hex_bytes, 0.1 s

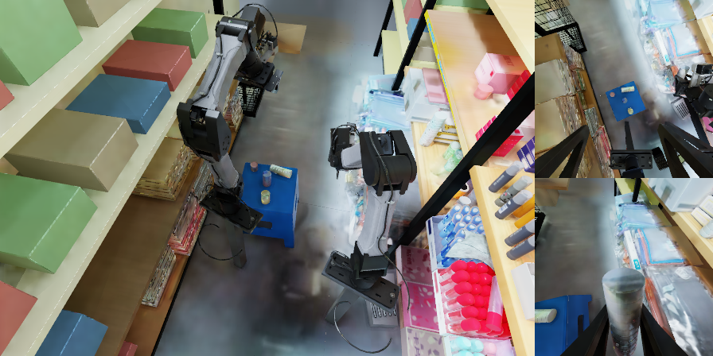R 307 813 750, 41 60 69, 90 -14 -41, 37. L -13 537 781, 27 87 42, 86 -2 -52, 92. Camera 1321, 0 79 61, 100 0 0

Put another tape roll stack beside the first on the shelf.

8C489B8107D18CB85BFFF800800800800800800000
